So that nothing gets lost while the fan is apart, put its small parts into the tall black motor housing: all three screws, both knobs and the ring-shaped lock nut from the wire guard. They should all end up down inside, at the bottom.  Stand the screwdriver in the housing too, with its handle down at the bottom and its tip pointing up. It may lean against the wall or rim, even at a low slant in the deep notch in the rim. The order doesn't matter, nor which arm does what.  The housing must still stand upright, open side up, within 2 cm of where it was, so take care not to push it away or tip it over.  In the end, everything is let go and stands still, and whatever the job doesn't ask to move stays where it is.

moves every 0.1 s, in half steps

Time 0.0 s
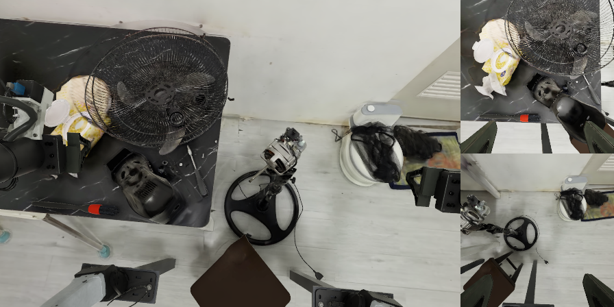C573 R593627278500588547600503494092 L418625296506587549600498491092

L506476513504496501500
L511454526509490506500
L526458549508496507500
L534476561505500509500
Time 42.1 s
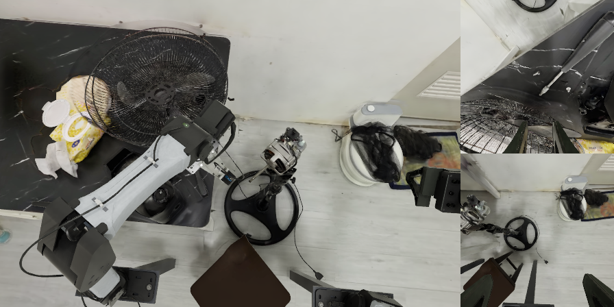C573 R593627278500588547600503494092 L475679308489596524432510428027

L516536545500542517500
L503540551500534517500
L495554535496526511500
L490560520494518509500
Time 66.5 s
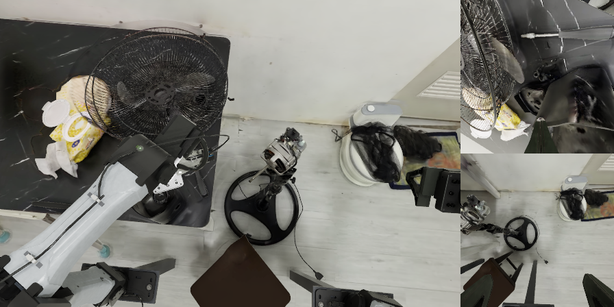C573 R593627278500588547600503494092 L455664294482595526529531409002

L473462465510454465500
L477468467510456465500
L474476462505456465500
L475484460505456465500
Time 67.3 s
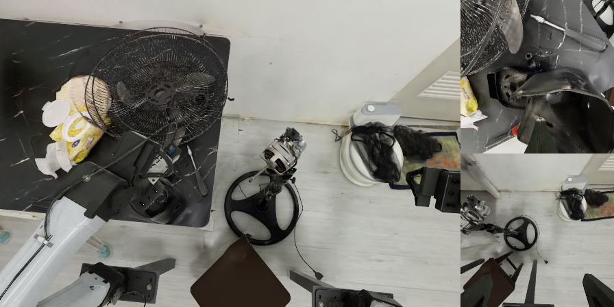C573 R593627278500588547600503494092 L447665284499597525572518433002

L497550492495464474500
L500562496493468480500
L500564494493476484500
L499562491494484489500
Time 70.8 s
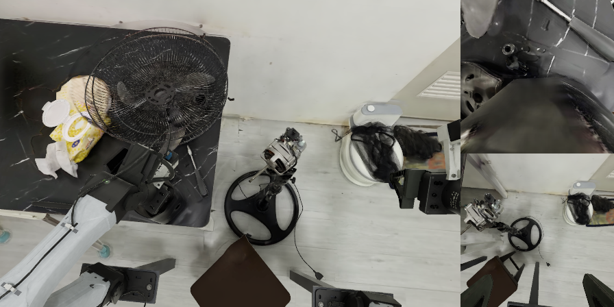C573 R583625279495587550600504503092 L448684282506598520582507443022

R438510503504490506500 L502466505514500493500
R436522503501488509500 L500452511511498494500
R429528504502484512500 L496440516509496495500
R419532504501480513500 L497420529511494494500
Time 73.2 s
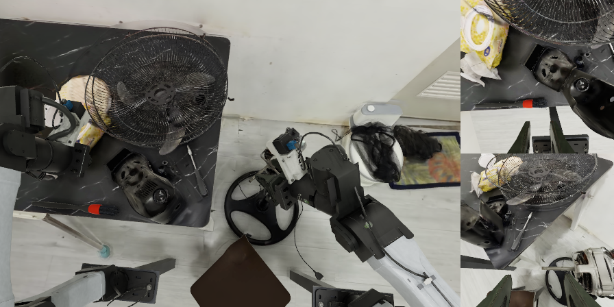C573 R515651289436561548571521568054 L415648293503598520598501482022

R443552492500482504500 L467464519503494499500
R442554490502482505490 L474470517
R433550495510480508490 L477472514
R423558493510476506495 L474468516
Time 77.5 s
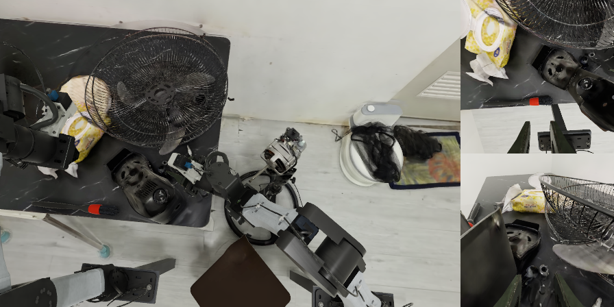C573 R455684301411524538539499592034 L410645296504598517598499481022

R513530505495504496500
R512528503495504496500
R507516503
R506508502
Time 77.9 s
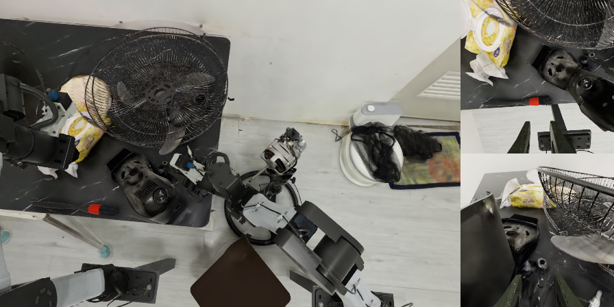C573 R456687301411526539540500592034 L410645296504598517598499481022

R506506502
R504506501
R504506501
R505506504
R504506501
R504506501
R504506501
R504506501
R504506501
R504504501
R502504501
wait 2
R476490512503500503500
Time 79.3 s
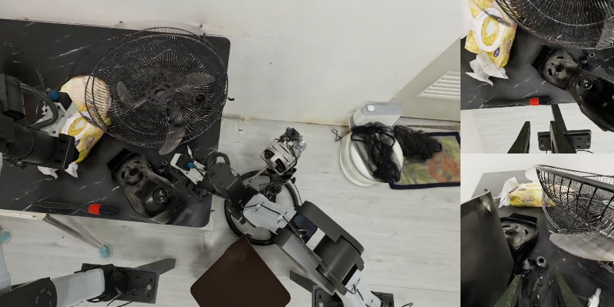C573 R457688301412526539541501591034 L410645296504598517598499481022

R451480521506498507500
R451474519508498507500
R449478520506498507500
R447490520504498506500
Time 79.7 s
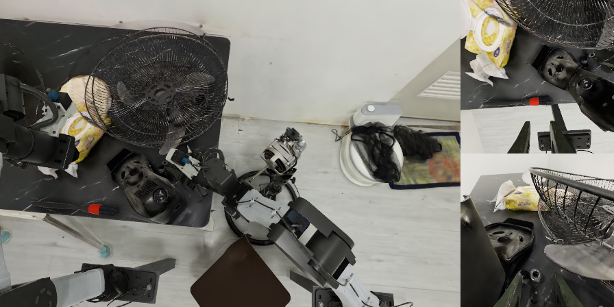C573 R452688306412523541542500591034 L410645296504598517598499481022

R452494513
R457500506
R457494506
R460490503
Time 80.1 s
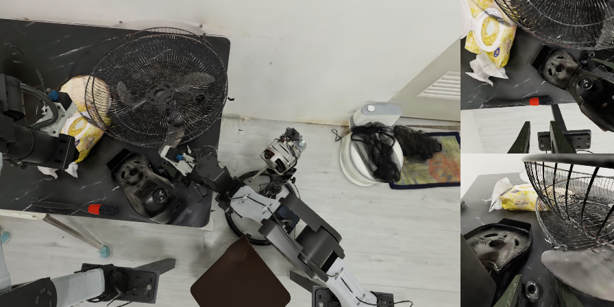C573 R448691308412523541542500591034 L410645296504598517598499481022

R475496499502498501500
R485496494
R490494494502498501500
R492498493501498498500
R494504493
R499508493499500497500
R501514492
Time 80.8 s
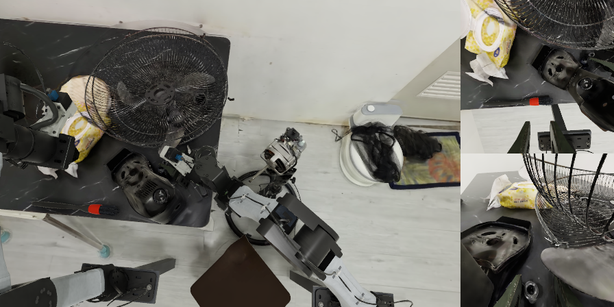C573 R448693308412524541543500590034 L410645296504598517598499481022

R501512492
R497508490
R495504491
R495502491
R494502493
R494502493
R494502493
R494502493
R494502493
R496502494
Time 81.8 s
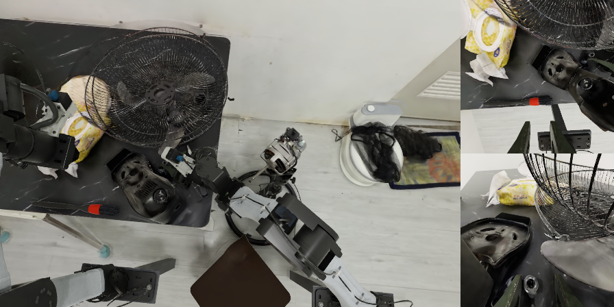C573 R449694308413525541543500590034 L410645296504598517598499481022

R496500494
R496500494
R496500494
R496500494
R496500494
R496500494
R496500494
R496500494
R497500497
hold
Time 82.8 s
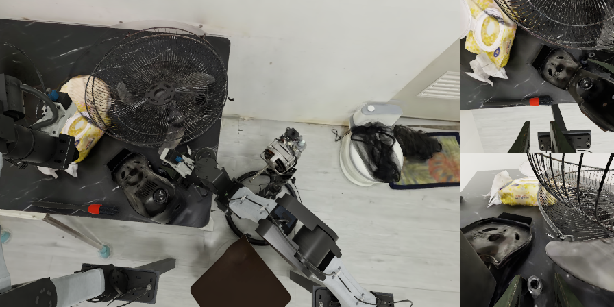C573 R448694307412525541542500591034 L410645296504598517598499481022

hold
hold
R502500501500500500495
R502500501500500500495
R500500500500500500492
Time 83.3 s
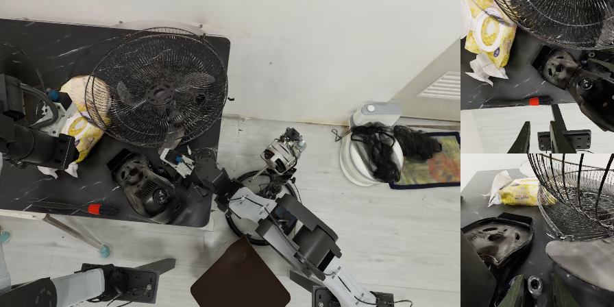C573 R448694307412525541542500591028 L410645296504598517598499481022

R500500500500500500492
R500500500500500500492
R500500500500500500492
R500500500500500500492
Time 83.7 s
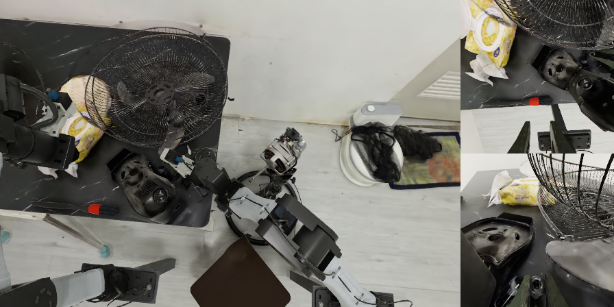C573 R448694307412525541542500591015 L410645296504598517598499481022

R500500500500500500493
R500500500500500500494
R500500500500500500495
R500500500500500500495
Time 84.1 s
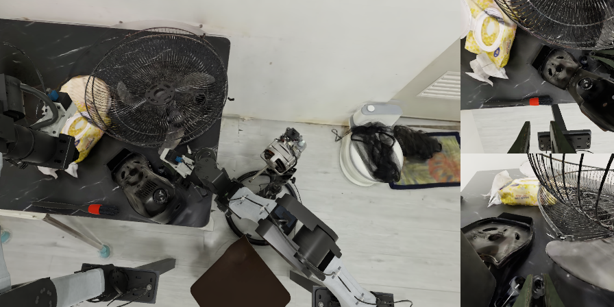C573 R448694307412525541542500591012 L410645296504598517598499481022

R502500501500500500495
R507458492503496503506
R516418483505492509500
R537404472508492507500
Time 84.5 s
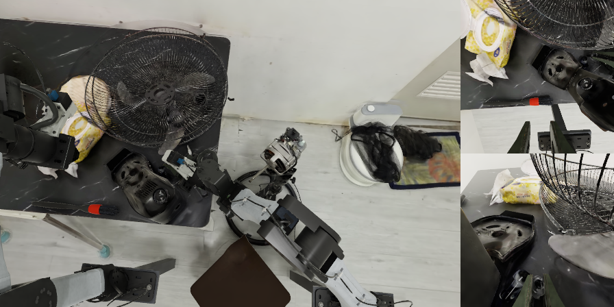C573 R450694305412526540542501591012 L410645296504598517598499481022

R549390468512492507500
R553390465511494511500
R556400467508496512500
R553426454506500511500
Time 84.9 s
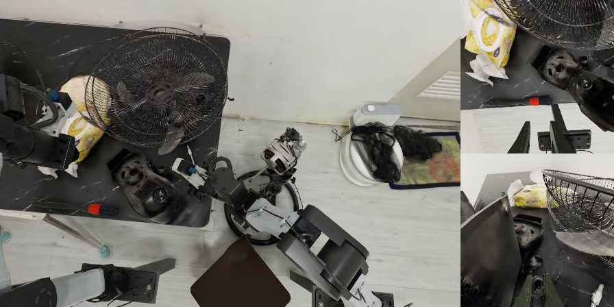C573 R459685297411525539540500592012 L410645296504598517598499481022

R547446441507500509500
R535456445506500507500
R526458439505500509500
R524454434506500511500
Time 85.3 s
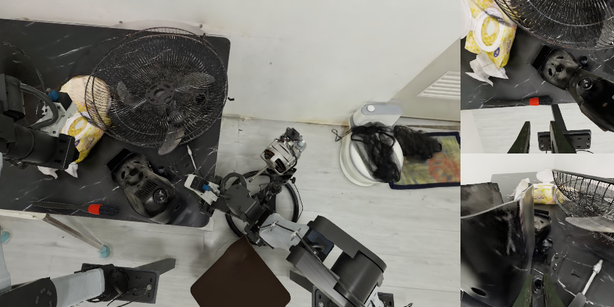C573 R466685286411524538539499592012 L410645296504598517598499481022

R519454452506502511500
R510462452505502509500
R503464449504504510500
R503490456501502507500
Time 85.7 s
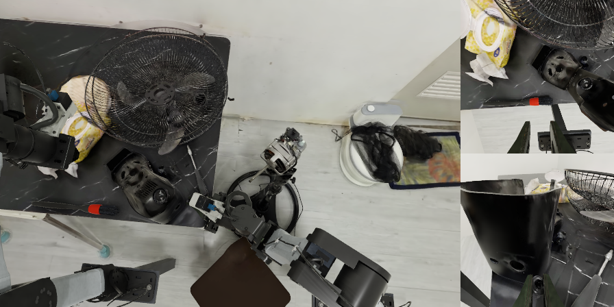C573 R468686275410522537538499593012 L410645296504598517598499481022

R503510475499504502500
R507524494498506499500
R509538495497506497500
R511526504496506499500
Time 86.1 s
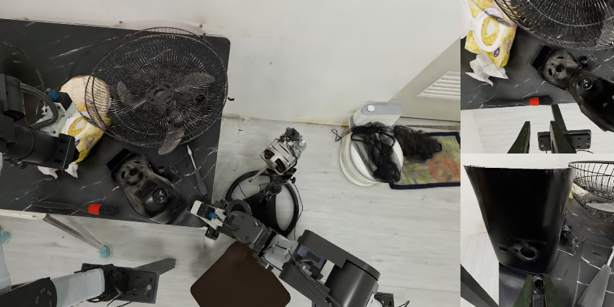C573 R469690273411523539539499592012 L410645296504598517598499481022

R513504516497506501500
R510488519500506504500
R507494514499506502500
R509502514
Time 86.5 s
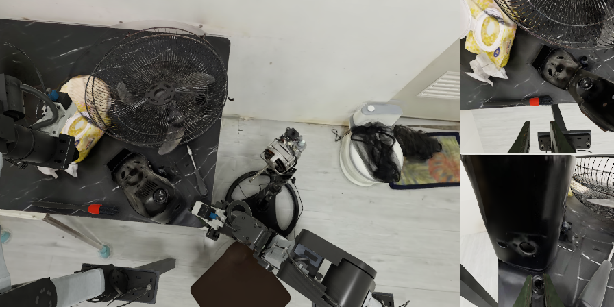C573 R469691273411523539540499592012 L410645296504598517598499481022

R510508513496504499500
R508510512
R509510510
R509514510496504499500
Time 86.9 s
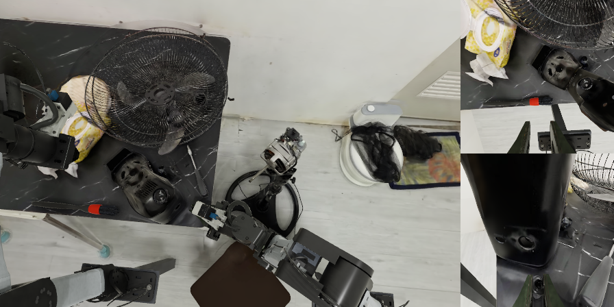C573 R470693273411525539540499592012 L410645296504598517598499481022

R508510512
R508502512
R508498512
R506498511
R506498511
R506498511
R506498513
R506498513
R506498511
R506498511
R506498511
R506498511
R506498511
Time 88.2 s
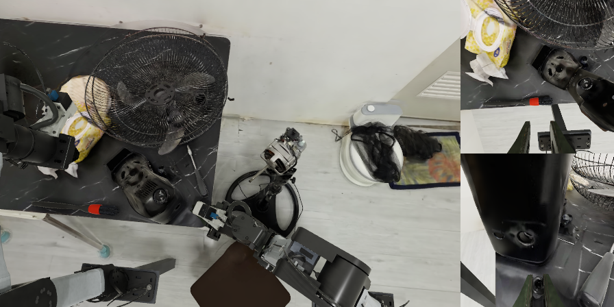C573 R470694273412525540541500591012 L410645296504598517598499481022

R506498511
R505498509
R501498503
hold
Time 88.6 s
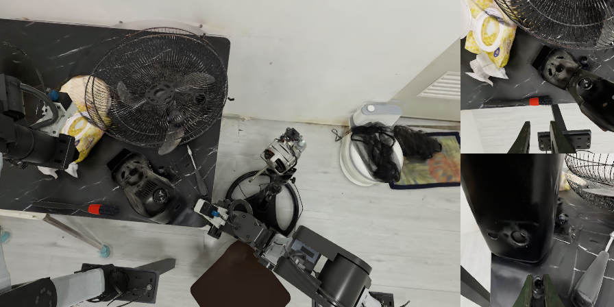C573 R471694274412525541542500591012 L410645296504598517598499481022

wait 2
R500502500
R500504500499500497500
R500504500499500497532
R500504500499500497532
R500502500498500499516
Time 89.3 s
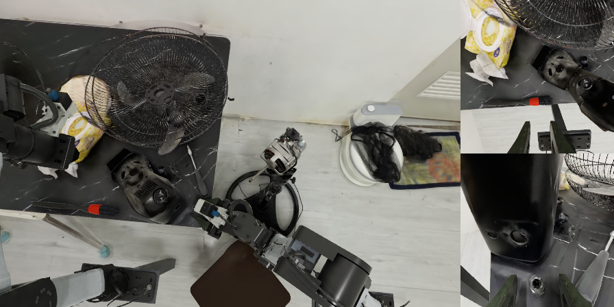C573 R471694274412525541542500591043 L410645296504598517598499481022

hold
hold
hold
hold
hold
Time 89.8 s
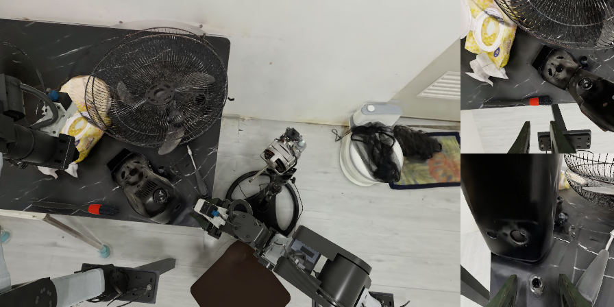C573 R471695274412526541542501591043 L410645296504598517598499481022

hold
hold
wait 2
R500462494503494503500
R501428487504492506500
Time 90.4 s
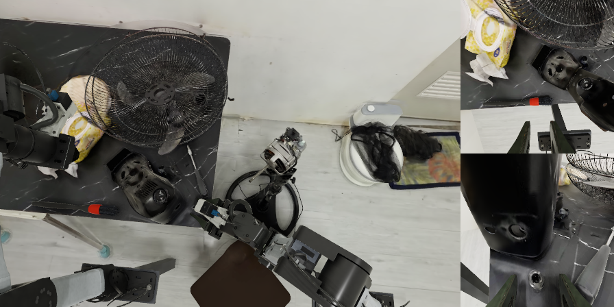C573 R472696274413529540542501591043 L410645296504598517598499481022

R507398488508490507500
R506376490513490510500
R497388507512488507500
R486400525513484505500
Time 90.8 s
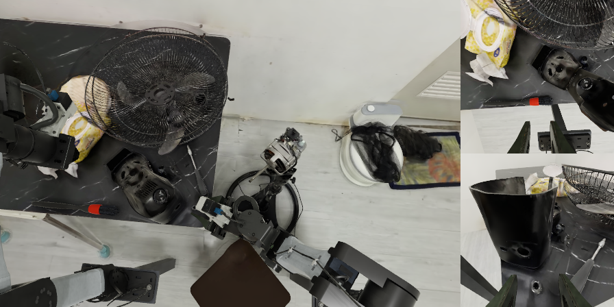C573 R474683274412529538540501592043 L410645296504598517598499481022

R474444543507478499500
R464466557505472498500
R464480546505472498500
R460498546503468497500
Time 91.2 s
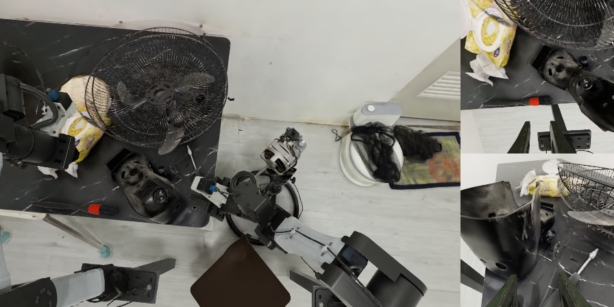C573 R472682284411535531533502594043 L410645296504598517598499481022

R457504549500466494500
R455494558503466497500
R447488556506466500500
R436494552504464501500
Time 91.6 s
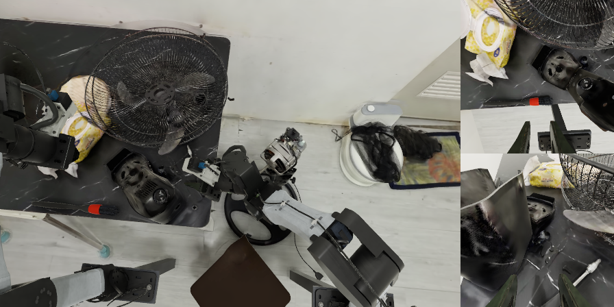C573 R466686295411542518522506597043 L410645296504598517598499481022

R439498540504466501500
R434502521507470505500
R431502507508474507500
R432504499506478507500
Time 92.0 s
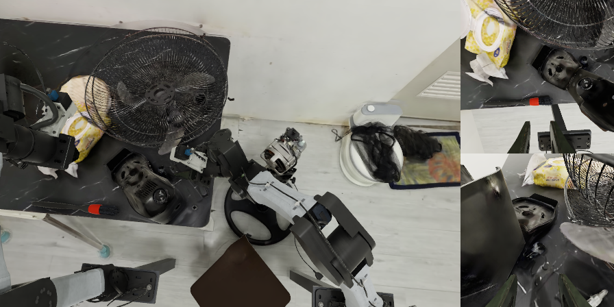C573 R458689301410543508513507599043 L410645296504598517598499481022

R439508497505486504500
R442504494507492505500
R449502497507496505500
R460498499505498504500
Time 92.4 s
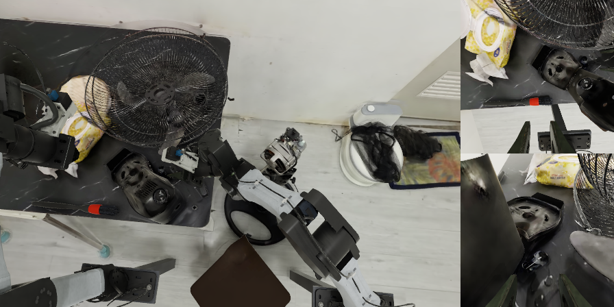C573 R453693301410543506510507599043 L410645296504598517598499481022

R473496502
R483494504505500504500
R488496502503500503500
R493502501
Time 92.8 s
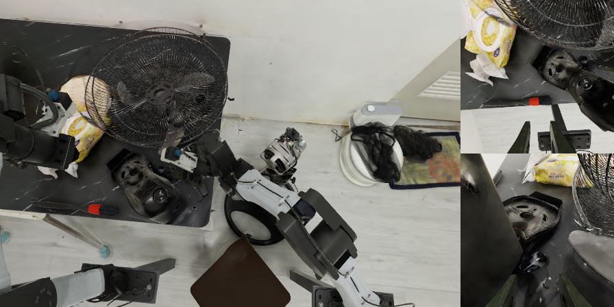C573 R452693301410544507511507599043 L410645296504598517598499481022

R496506500500500500500
R497510497
R496510494
R496510494
R496510494
R496510494
R496510494
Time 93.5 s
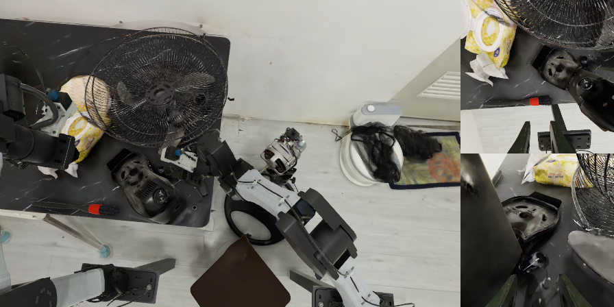C573 R452694302410544507511507599043 L410645296504598517598499481022

R498508495
R497502497
hold
hold
R477494497503498503500
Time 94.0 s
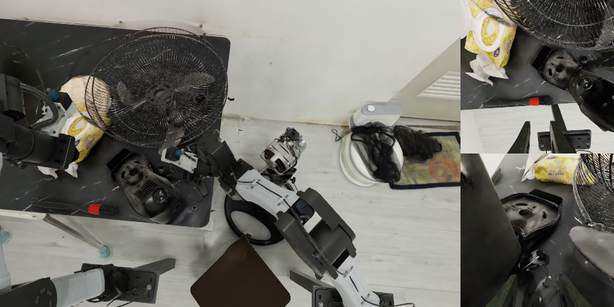C573 R453695301410544507512507599043 L410645296504598517598499481022

R459492494504496506500
R459490494504496506500
R453486494506496507500
R452482500508498507500
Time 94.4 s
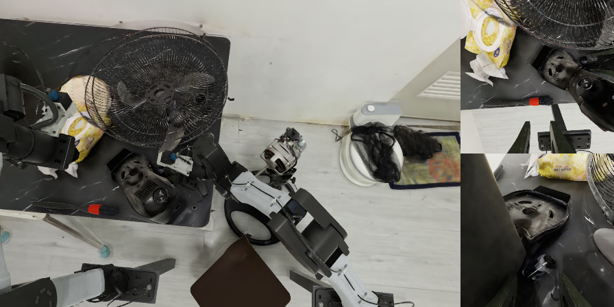C573 R448698300410544505510508599043 L410645296504598517598499481022

R457482504506500507500
R462488504505500504500
R466488504505500504500
R471486503505498504500
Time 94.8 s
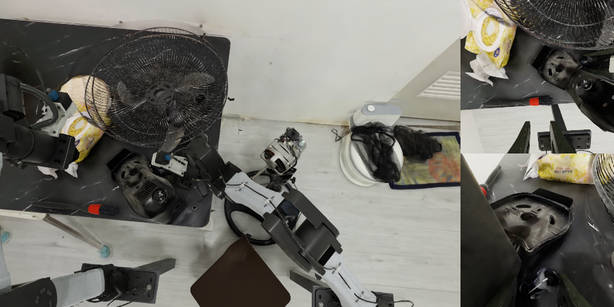C573 R445699300410543506510507599043 L410645296504598517598499481022

R481486503503500503500
R490488503
R497490503501500503500
R500494504500502500500
R502494505
R501494503
R499494502
R499494502
R499494502
R499494502
R500494500
R500494500
R500494500
R500494500
R500494500
R500494500
R500494500
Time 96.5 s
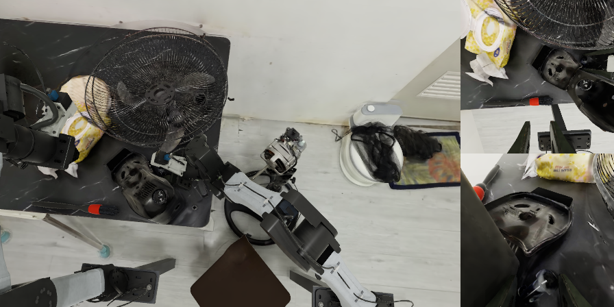C573 R445700300410544507511507599043 L410645296504598517598499481022

R500494500
R500494500
R500494500
R500494500
R500494500
R500494500
R500494500
R500494500
R500494500
R500494500
R498494499
R497494501
R499494502
R499494502499500502495
R499492502501500503495
R497492501502500501492
R498494499502498501492
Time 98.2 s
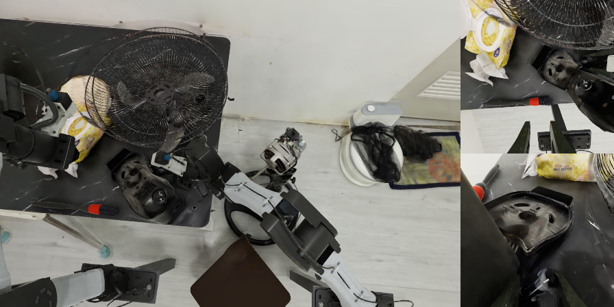C573 R445700300410544507511508599037 L410645296504598517598499481022

R497492501502498501492
R497492501502498501495
R497492501502498501495
R497492501502498501506
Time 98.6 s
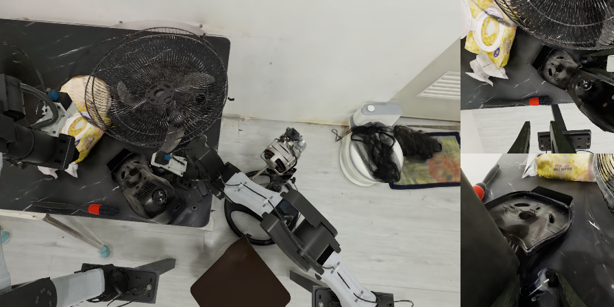C573 R445700300410544507511508599037 L410645296504598517598499481022

R497492501
R497492501
R496492500
R496492500
R496492500
R497492501
R497492501
R497492501
R496492500
R496492500
R497492501
R497492501
R497492501
R496492500
R496492500
R497494501
R497492503
R497492501
R496492500
R496494500
R496494500
R497492501
R497492501
R496492500
R507464503506498500500
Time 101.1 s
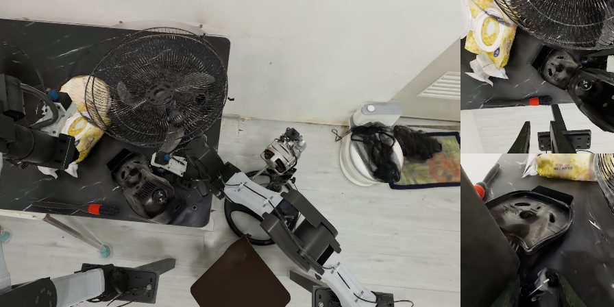C573 R445700300411545506511508599037 L410645296504598517598499481022

R518434503513498499500
R528434505518498492500
R538446509520498487500
R535456520525502482500
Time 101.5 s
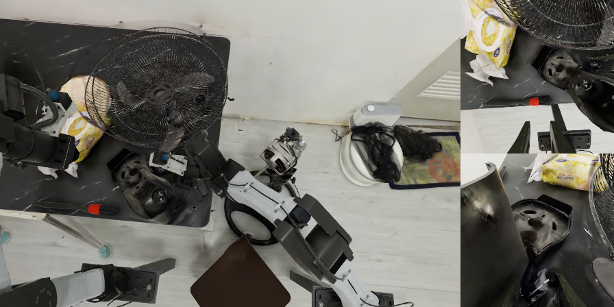C573 R448691299413550506508503600037 L410645296504598517598499481022

R533466530528504479500
R523474524529502477500
R514472519531500476500
R508468523532500478500
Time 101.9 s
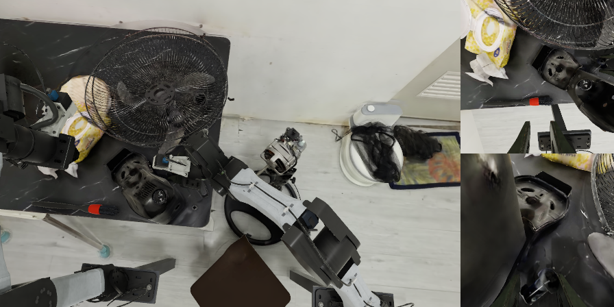C573 R454693299423564509508495600037 L410645296504598517598499481022

R507466526531502482500
R501486518525500486500
R498504510517500490500
R498516506510500491500
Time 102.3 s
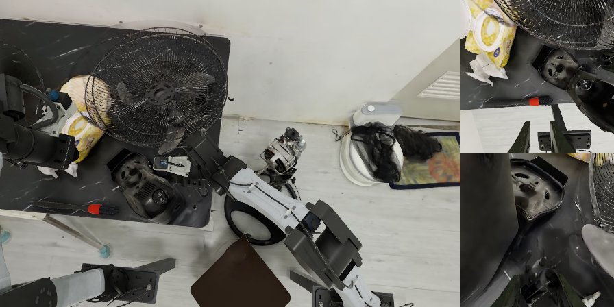C573 R456694300429569514507487599037 L410645296504598517598499481022

R499522504507500492500
R497528501505500493500
R498532499502500494500
R497536497500500494500
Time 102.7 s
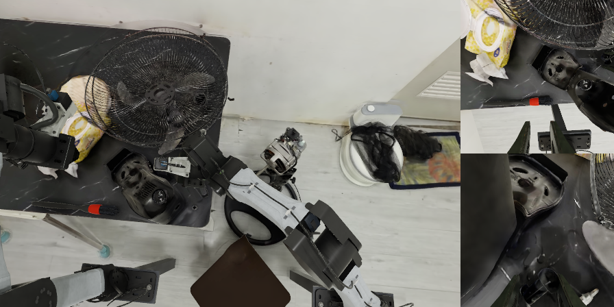C573 R457694301431570516507485599037 L410645296504598517598499481022

R498538495500500494500
R502538501500502496500
R505540504498504495500
R507542509497506497500
R509542510497508497500
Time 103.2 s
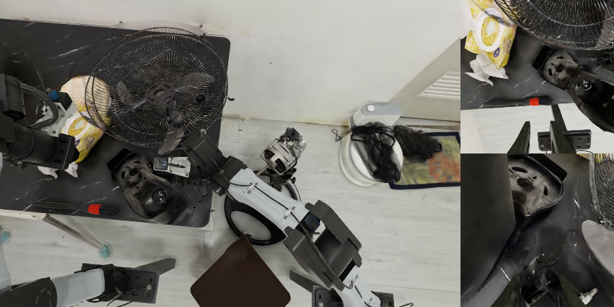C573 R457694301431570516507484598037 L410645296504598517598499481022

R508542507497506497500
R507544503495506496500
R507544503495506496500
R507546503495506496500
R508546501495506496500
